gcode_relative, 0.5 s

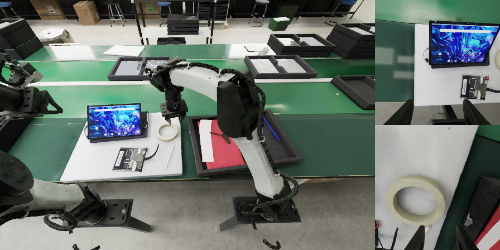R 332 31 91, 0 2 -100, 26 -97 -2, 39. L 238 403 258, 43 -9 -90, 6 -99 13, 59. Camera -85 -16 588, 62 -1 -78, -2 -100 0

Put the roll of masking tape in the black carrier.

T1 G91 G1 X0.2 Y0.1 Z-0.1 A0.0 B0.0 C0.0 S38.6
T2 G91 G1 X0.1 Y-0.2 Z-0.2 A0.0 B0.0 C-0.2 S59.8
